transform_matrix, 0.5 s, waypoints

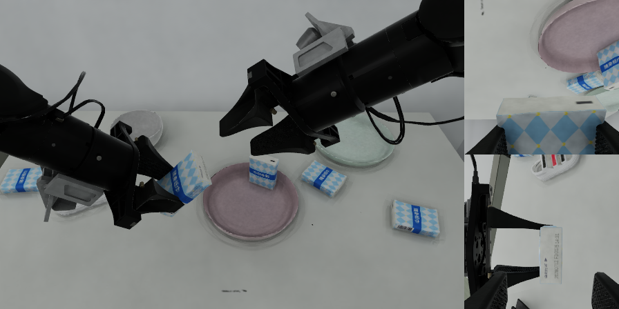R 300 9 277, 15 76 -64, 21 -65 -73, 53. L 291 106 195, 21 -63 -75, 96 26 5, 47. Camera 15 26 527, 71 0 -70, 0 -100 0
right matrix: 0.965 0.213 0.155 0.300 0.023 -0.654 0.757 0.009 0.263 -0.726 -0.635 0.277; gripper: 0.053
left matrix: -0.168 0.964 0.206 0.291 0.732 0.262 -0.629 0.106 -0.660 0.045 -0.750 0.195; gripper: 0.047

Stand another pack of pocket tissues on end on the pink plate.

right matrix: 0.965 0.214 0.154 0.300 0.024 -0.653 0.757 0.008 0.263 -0.727 -0.635 0.277; gripper: 0.052
left matrix: -0.179 0.960 0.217 0.294 0.694 0.280 -0.663 0.096 -0.697 0.032 -0.716 0.205; gripper: 0.028
